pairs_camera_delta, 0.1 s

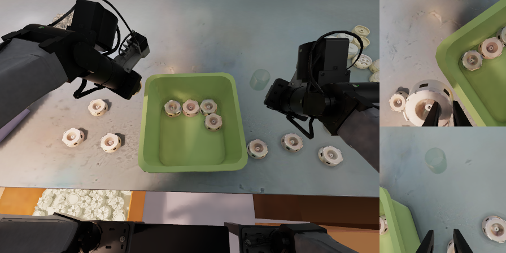R 240 -74 495, 11 -17 98, 91 41 -3, 26. L -156 -114 509, 18 0 98, 85 51 -15, 20. Camera 578, -1 -43 -90

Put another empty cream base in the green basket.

R: position x=+80 y=+1 z=+20 rotation rx=+0.1 ry=+6.8 rz=+8.4 grip=-1 | L: position x=+86 y=+21 z=-31 rotation rx=+5.9 ry=+8.6 rz=+11.9 grip=-13
